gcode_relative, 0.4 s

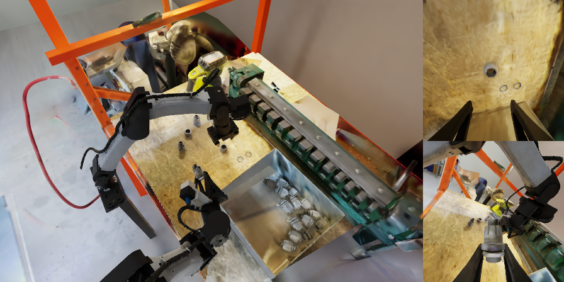R 282 -19 205, 29 96 -1, 79 -23 56, 30. L 460 115 100, 14 -1 -99, 99 -8 14, 57. Camera 137 -301 875, 30 47 -83, 85 -52 1

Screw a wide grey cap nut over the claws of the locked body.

T1 G91 G1 X0.0 Y0.0 Z0.0 A0.0 B0.0 C0.0 S0.0
T2 G91 G1 X13.5 Y5.2 Z-14.6 A-0.1 B2.5 C1.3 S57.7
